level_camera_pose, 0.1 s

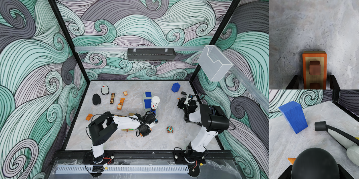R 445 815 568, 16 39 90, 95 19 -26, 63. L 89 853 312, 23 97 13, 50 0 -87, 47. Camera 869, 0 75 66, 100 0 0
R611704392516539590595519474063 L522713328523597513550500413047

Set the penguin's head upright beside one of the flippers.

R611704392516538591595520474021 L522714328522597512550499413048
